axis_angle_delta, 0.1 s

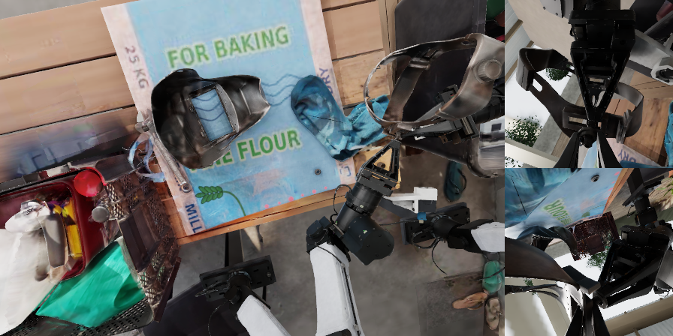R 340 -108 185, -15 94 -30, -93 -3 35, 10. L 317 -74 185, 81 -59 7, -23 -42 -88, 19. Camera 432 235 623, -19 -6 -98, -23 -97 10

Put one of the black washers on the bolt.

right position: -0.3 0.5 -0.1; rotation: -0.17 -0.20 0.96 1.1; gripper: 0.0
left position: 0.2 0.0 -0.9; rotation: 0.90 0.43 -0.04 0.6; gripper: 1.6
